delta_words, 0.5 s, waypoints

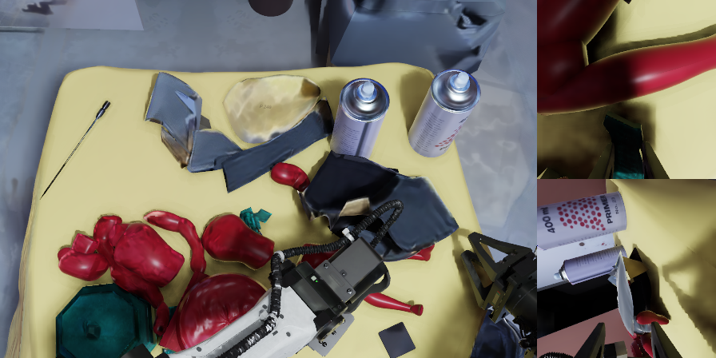R 290 894 244, -55 29 78, 0 94 -34, 41. L 57 933 158, 5 99 12, 76 4 -64, 25. Camera 953, 0 93 37, 100 0 0

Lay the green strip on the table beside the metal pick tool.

R right 0 close 1 L right 2 up 4 away 1 ccw 1 close 6
